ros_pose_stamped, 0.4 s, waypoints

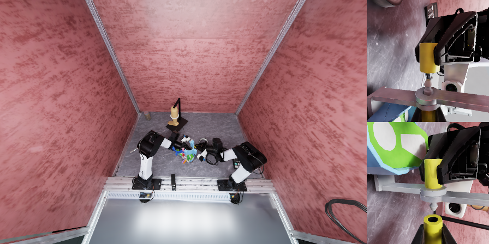R 274 -64 74, 35 87 -34, 17 30 94, 17. L 233 -13 70, -33 -92 -19, -14 -15 98, 14. Camera -130 52 873, 64 0 -77, 1 -100 1
right_pose: {position: {x: 0.2735, y: -0.0639, z: 0.0738}, orientation: {x: 0.175, y: 0.800, z: 0.567, w: 0.093}}
right_gripper: {position: 0.0169}
left_pose: {position: {x: 0.2331, y: -0.0127, z: 0.0703}, orientation: {x: 0.752, y: -0.163, z: -0.084, w: 0.633}}
left_gripper: {position: 0.0139}

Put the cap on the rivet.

right_pose: {position: {x: 0.2738, y: -0.0581, z: 0.0731}, orientation: {x: 0.165, y: 0.801, z: 0.568, w: 0.092}}
right_gripper: {position: 0.0000}
left_pose: {position: {x: 0.2329, y: -0.0127, z: 0.0705}, orientation: {x: 0.752, y: -0.164, z: -0.084, w: 0.633}}
left_gripper: {position: 0.0000}
